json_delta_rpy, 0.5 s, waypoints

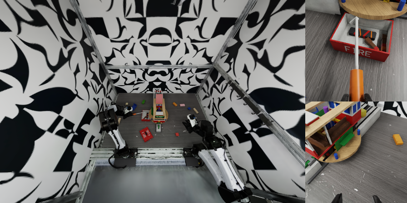R 204 -212 210, 74 47 -48, 53 -85 -1, 31. L 356 290 87, 21 -80 -56, -97 -24 -2, 15. Camera -116 79 904, 62 -1 -78, -1 -100 1

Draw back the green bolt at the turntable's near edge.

{"right": {"position": {"x": -6.7, "y": 56.0, "z": -29.8}, "rotation": {"roll": 2.9, "pitch": 2.6, "yaw": -4.1}, "grip": 0.35}, "left": {"position": {"x": 27.8, "y": 25.1, "z": 24.7}, "rotation": {"roll": 6.1, "pitch": -27.9, "yaw": -1.6}, "grip": 0.00}}
